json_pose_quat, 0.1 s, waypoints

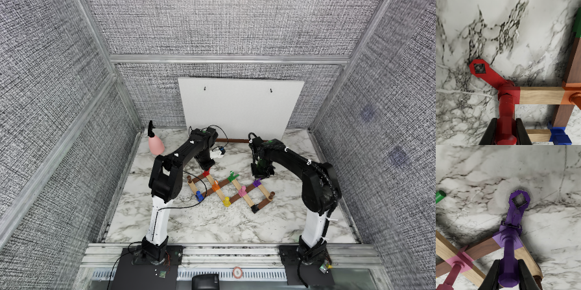R 328 -151 76, 0 0 -100, 5 -100 0, 19. L 386 121 79, 0 -2 -100, -85 -53 1, 20. Camera -124 59 886, 64 0 -77, 0 -100 0
{"right": {"position": [0.328, -0.151, 0.076], "rotation": [0.000, -1.000, -0.023, 0.000], "gripper": 0.019}, "left": {"position": [0.386, 0.121, 0.079], "rotation": [0.007, 0.876, -0.483, 0.004], "gripper": 0.020}}

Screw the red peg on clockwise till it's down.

{"right": {"position": [0.328, -0.152, 0.076], "rotation": [-0.002, -1.000, -0.023, 0.000], "gripper": 0.000}, "left": {"position": [0.386, 0.121, 0.078], "rotation": [0.003, 0.558, -0.830, 0.005], "gripper": 0.012}}
